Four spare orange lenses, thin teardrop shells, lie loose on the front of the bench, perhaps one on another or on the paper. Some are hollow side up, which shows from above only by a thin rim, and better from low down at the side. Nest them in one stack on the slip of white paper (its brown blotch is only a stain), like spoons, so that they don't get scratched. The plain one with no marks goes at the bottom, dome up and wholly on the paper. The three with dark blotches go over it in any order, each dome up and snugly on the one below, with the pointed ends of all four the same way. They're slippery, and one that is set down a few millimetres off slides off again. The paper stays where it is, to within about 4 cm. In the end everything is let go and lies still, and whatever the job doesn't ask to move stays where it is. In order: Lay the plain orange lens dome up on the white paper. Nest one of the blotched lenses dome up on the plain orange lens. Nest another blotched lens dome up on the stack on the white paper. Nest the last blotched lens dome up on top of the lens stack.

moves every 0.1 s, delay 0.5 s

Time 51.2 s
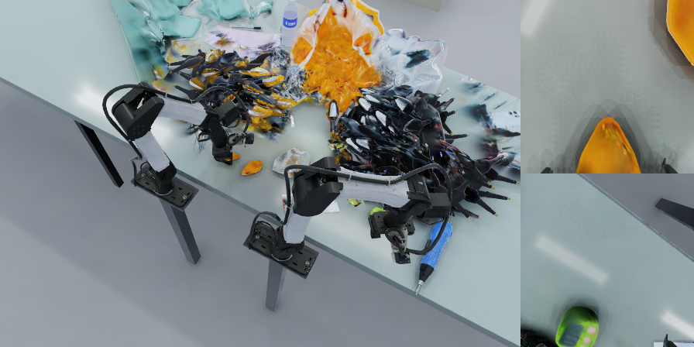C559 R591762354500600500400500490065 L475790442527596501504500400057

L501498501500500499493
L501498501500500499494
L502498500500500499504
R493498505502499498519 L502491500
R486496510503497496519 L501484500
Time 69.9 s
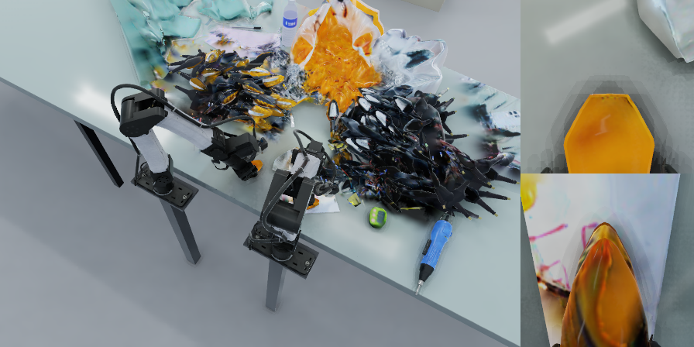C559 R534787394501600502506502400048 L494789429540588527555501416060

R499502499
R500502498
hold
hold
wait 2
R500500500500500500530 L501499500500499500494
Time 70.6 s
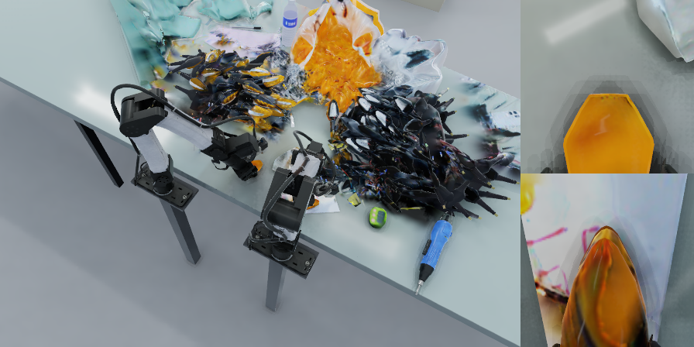C559 R534788394501600501506501400048 L494789429540588527555501416060

R500500500500500500530 L500500500500499500494
R500500500500500500516 L501499500500499500488
L501499500500500500488
L501499500500500500488
L501499500500499500493
L501499500500499500494
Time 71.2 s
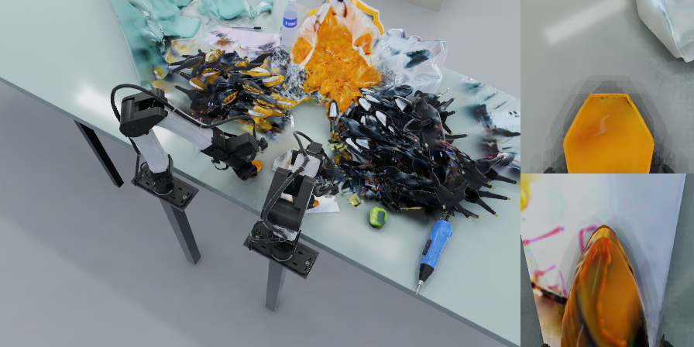C559 R534788393501600501506501400077 L494789429540588527555501416055

L501499500500500500494
L501499500500499500494
R501495501 L501494500500499500504
R501490503 L501488500
R502479504 L502476500497497496500
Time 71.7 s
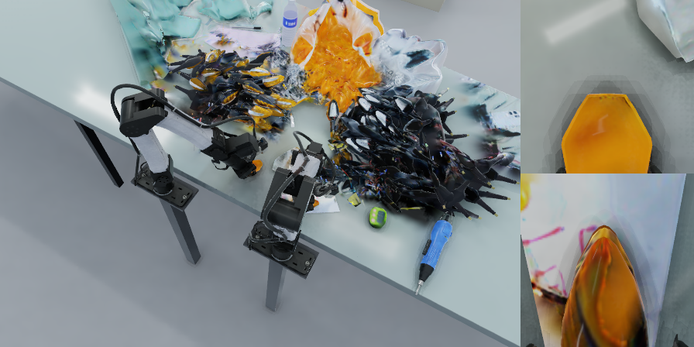C559 R534788393501600501506501400077 L494789429540588527555501416044

R503468508 L505464500494495490500
R504456514508496499507 L511453501485489478500
R503449516512491500507 L513448500477484470500
R499451520522477501500 L510452497471483468500
R494455524531464503500 L506461492467485469500
R488461524535454501500 L501470489465488471500
R484464525537447499500 L500473487465491472500
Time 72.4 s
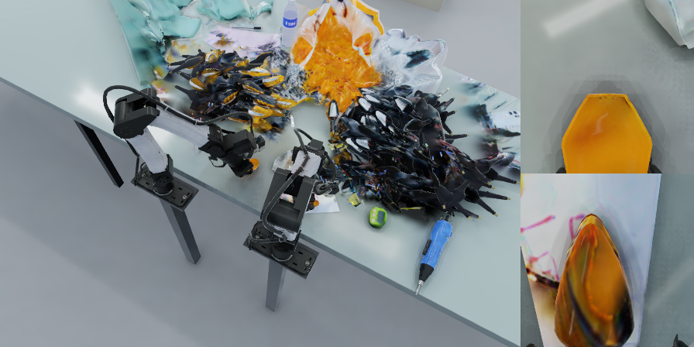C559 R534782392499600498507498400081 L492783429543587524558494418044

R482468526539444494500 L500472486466495473500
R479473522540442490500 L500472485466498474500
R477475520541442485500 L499472485467501475500
R476474520543442481500 L498473485468504476500
R475473520545443476500 L498472484470507478500
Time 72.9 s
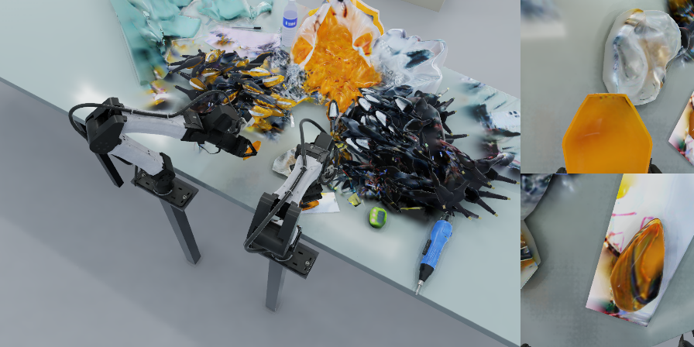C559 R535766399496595531542530414083 L495764433574566511559443443044

R474473520547444473500 L497473484471510480500
R474471519549446469500 L496471484473513482500
R475470517550449466500 L495472484474515485500
R475469515552452463500 L495473484476516489500
R475469514553454462500 L494473485478517492500
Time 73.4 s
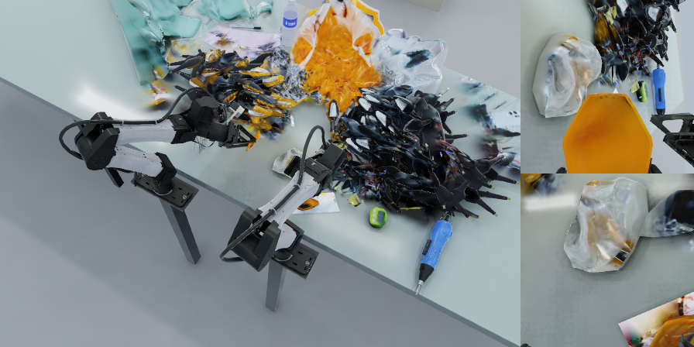C559 R532759407481573566588542478083 L496752433594535498533410470044

R474470512554457461500 L495474486482515496500
R474471511554460461500 L497473488486512498500
R472472510554463460500 L501476489492508498500
R470473509554464460500 L505480491496505498500
R466475509552466462500 L506490492499503498500
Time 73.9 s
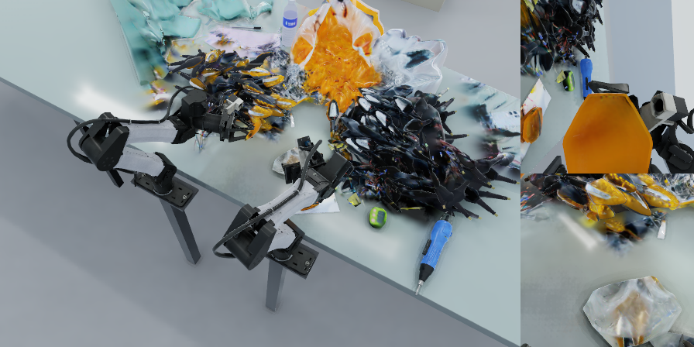C559 R527750416462540583587486547083 L496737432598507480504401489044

R465478509550468463500 L507495492500502497500
R462486507532475476500 L506497495
R463492508516483487500 L504500497
R467493507508490494500 L502501498
R474493508505495496500 L501501498
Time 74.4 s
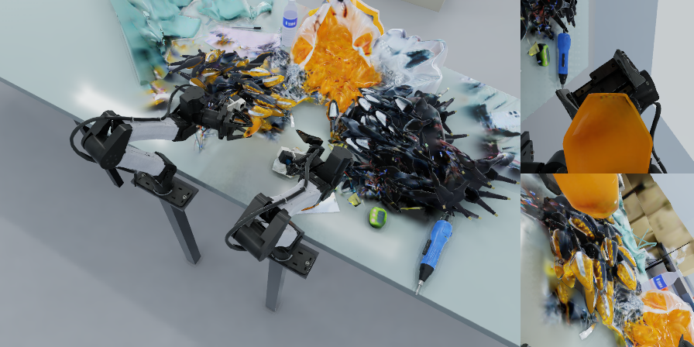C559 R523737425441508580527408528083 L496733428596503471504400501044

R485495506 L501500497
R493496504 L501500497
R497494502 L501501497
R496494501 L501501497
R495494500 L501501497
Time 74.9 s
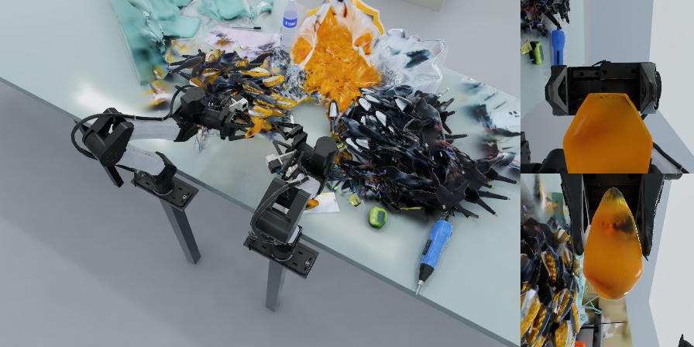C559 R509734429425501566501400503083 L497732428595501470501400500044

R495494500 L501501497
R495494499 L501501497
R495494499 L501501498
R495494499
R495494499
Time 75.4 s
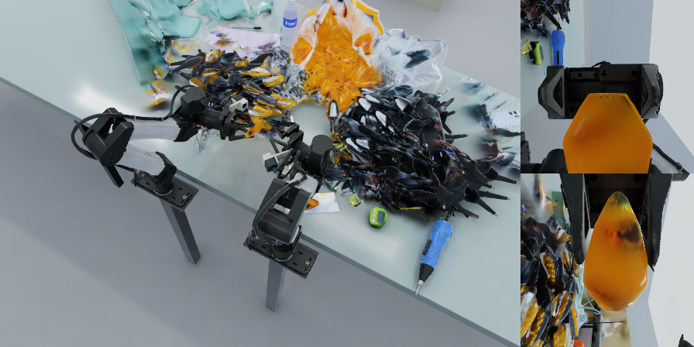C559 R508734430426501567500400502083 L497732428595501470501400500044

R495494499
R496494500
R498494500
R499495500
R499495500
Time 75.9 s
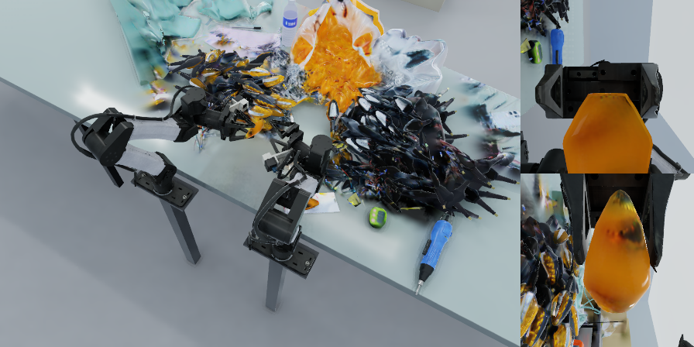C559 R508734430426502567500400503083 L497732427595501470501400501044

R499495501
R499495501
R499495501
R500495501
R500495501
R500495501
R500496500
R500496501
R500497500
R500497500
R495497502
R489497504500499500500
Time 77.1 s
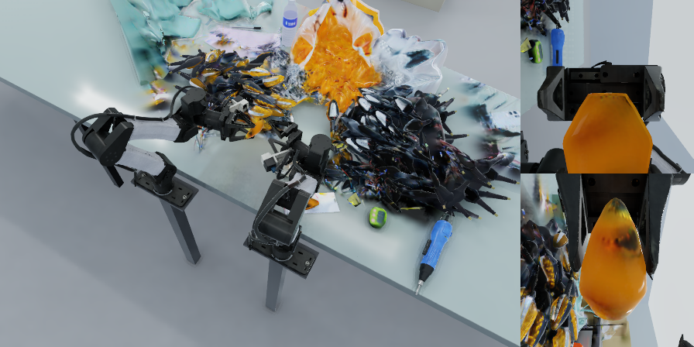C559 R507733430425501566500400502083 L497732427595501470501400501044

R484497506499498500500
R483496508
R486495508
R488496508500501499500
R492496508
R494495507
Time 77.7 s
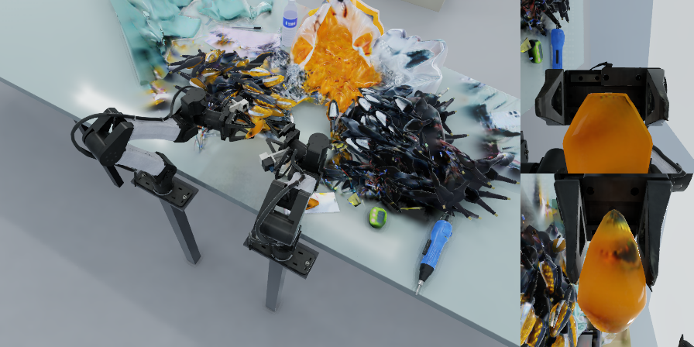C559 R504734430423502564501400504083 L497732427595501470501400501044

R498496505
R500497503
R501497503
R500497502
R500497502
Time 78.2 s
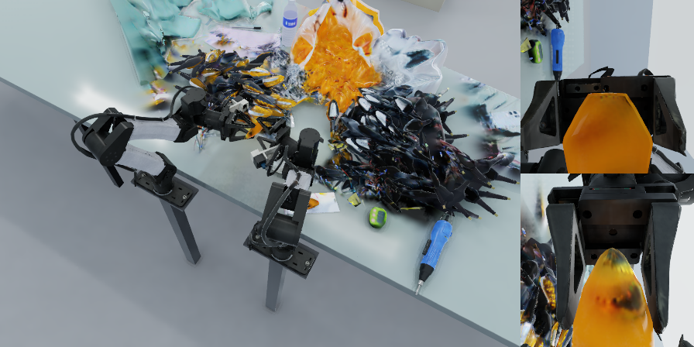C559 R498733432422503562500400505083 L497732427595501470501400501044

R500497501
R500497501
R500497501
R500497501
R500497501
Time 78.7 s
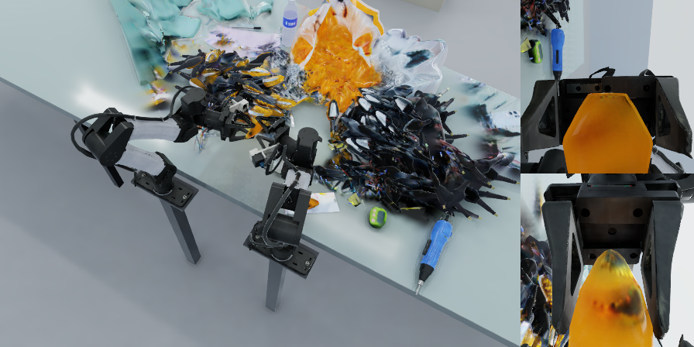C559 R498733433423503563500400505083 L497732427595501470501400501044

R500497501
R500498501
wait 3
R500500500500500500494
R500500500500500500494
R500500500500500500488
R500500500500500500488
R500500500500500500488
R500500500500500500488
R500500500500500500488
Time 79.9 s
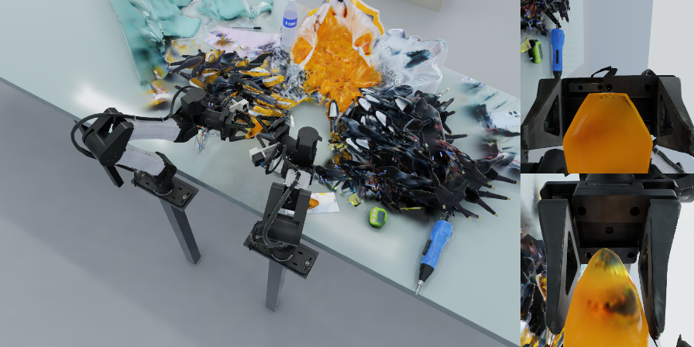C559 R498733433423503563500400505078 L497732427595501470501400501044

R500500500500500500488
R500500500500500500488
R500500500500500500491
R500500500500500500493
R500500500500500500494
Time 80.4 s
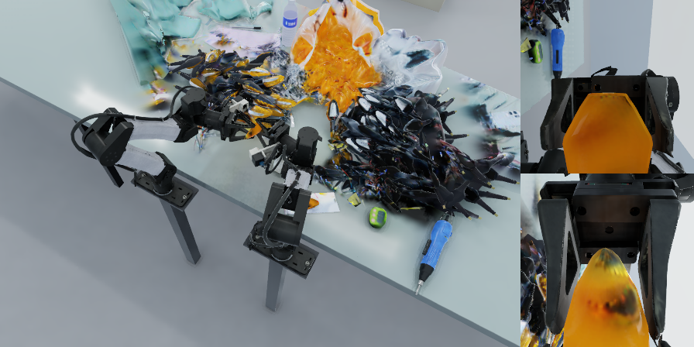C559 R498733433423503563500400505054 L497732427595501470501400501044

R500500500500500500494
R500500500500500500504
hold
hold
hold
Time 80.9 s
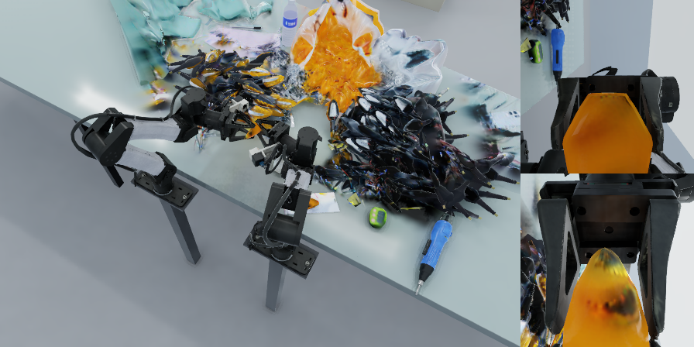C559 R498733433423503563500400505048 L497732427595501470501400501044

L500500500500500500523
L500500500500500500523
L500500500500500500513
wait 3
R507500494 L494500502
R514500488 L488500504
R520505479484505510500 L479502508498498504500
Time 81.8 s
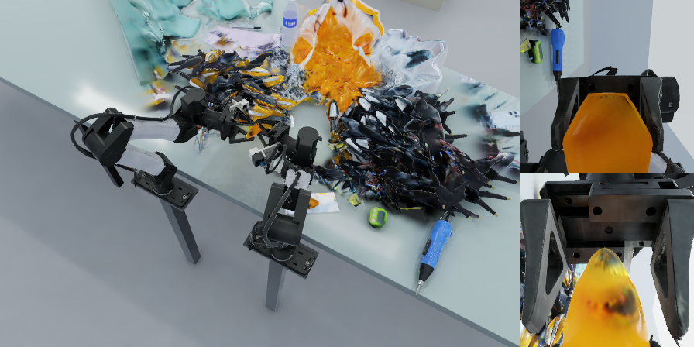C559 R498733433423503563500400505048 L497732427595501470501400501066

R523512472467510521500 L473504512495495507500
R519515471456515530500 L474504514494491510500
R516516475451518535500 L478503516494489512500
R515515481450523537500 L484499518497487513500
R518511486450527536500 L489491523501486513500
R518509489451530535500 L492493525502484516500
R519510491451533534500 L493495527502483518500
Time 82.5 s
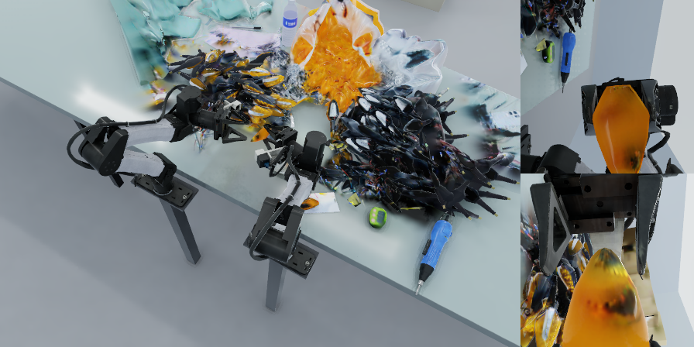C559 R505735425429511570517407532048 L490738431597510477514402514066

R519512491451536534500 L493498528502483520500
R519513491451539533500 L493499527502484522500
R518514490452542532500 L494502527501485524500
R517515490453544531500 L494503526501486525500
R516517490453546529500 L494503526501487526500
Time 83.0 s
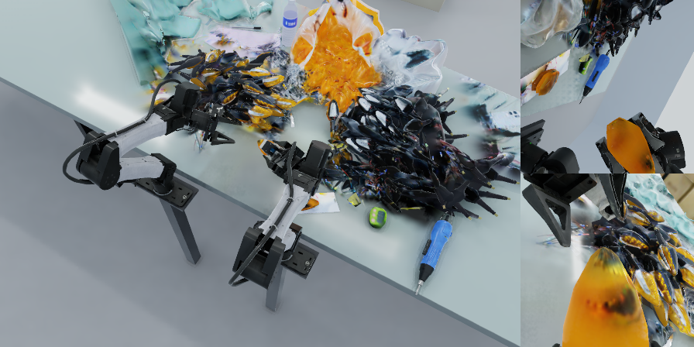C559 R508742416442534574565466567048 L483744435593535489537414535066

R516518489453548527500 L493504526501487527500
R516518488455551524500 L493504526501487527500
R517518488456553521500 L492504526502488528500
R517518487458555517500 L491505526501489529500
R517518487458556514500 L491505527502490529500
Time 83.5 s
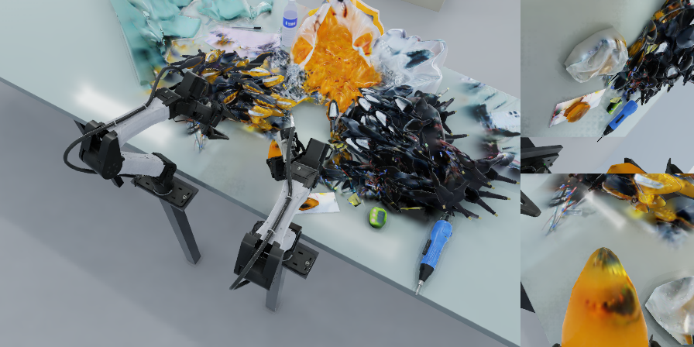C559 R512747409459563566591531527048 L480749442575566498558435549066

R517519485460556509500 L491506528502492529500
R518520485461557505500 L491507528502493529500
R519523483463557501500 L491507528503495526500
R520525483464556497500 L491507527503496524500
R521527485474544495500 L492505524504497519500
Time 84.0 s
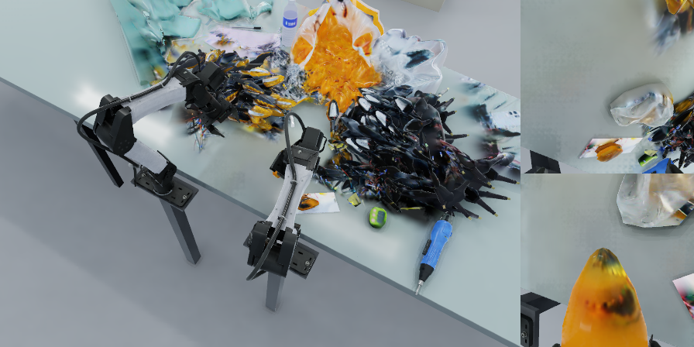C559 R516754402473588540573545449048 L476755447542591499574467558066

R522528489483532495500 L494503522504498515500
R519528490490519497500 L496499516504499508500
R516530490492511498500 L498495511504499504500
R509522491494506499500 L499493507503499501500
R505515492495504500500 L500493507
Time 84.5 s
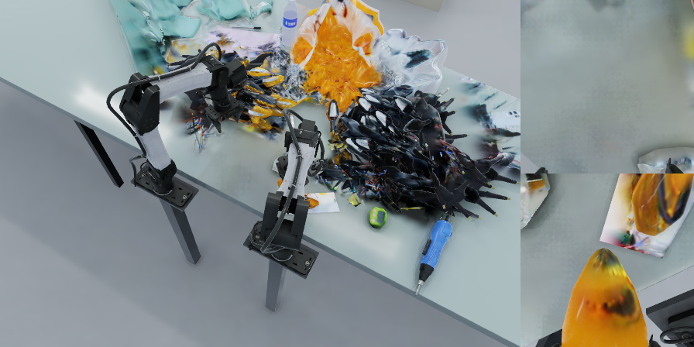C559 R521763395485599505522509403048 L472761455506600497579497562066

R503511493496504501500 L501493506
R503510493496504501500 L501493506
R502510493496503501500 L501493506
R502510493496503501500 L501493506
R502510493496503501500 L501493506
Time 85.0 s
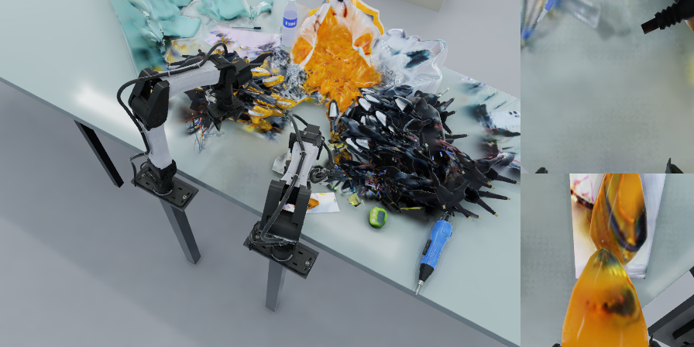C559 R526769395489599502510503401048 L471763457499600498579502562066

R502510493496503501500 L500495504
R501510493496503501500 L499498503
R501510493496503501500
R501508494496502501500
R501507495497502500500
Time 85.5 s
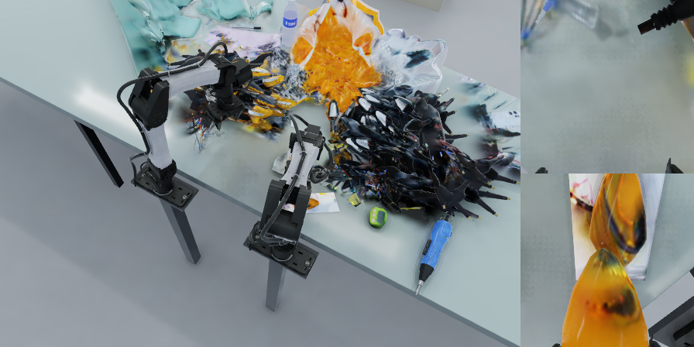C559 R526769395489599502509503400048 L471762458500600499579500562066

R501506496497502500500
R501506495498502500500
R501506496
R501506496
R501506496498502500500
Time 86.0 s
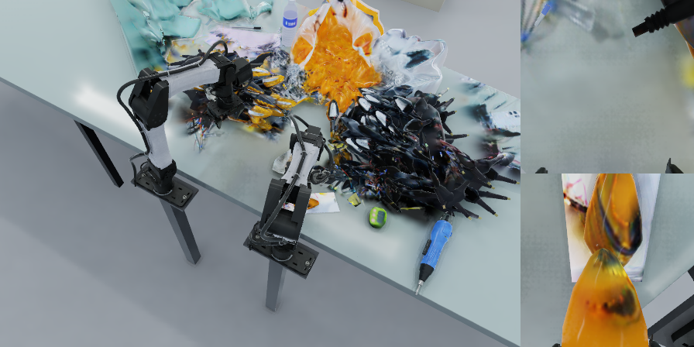C559 R526770394489599500508501400048 L471761459500600500579500562066

R501505496498502500500
R501505495498502500500
R501506495498502500500
R501506495498502500500
R501505496498502500500
R501505496
R501505496
R501505496
R505509496
R508513496
R513519495498501501500
R515524495
R513525495498499502500
R510524496498498502500
R507521497498497502500
R505519497498497502500
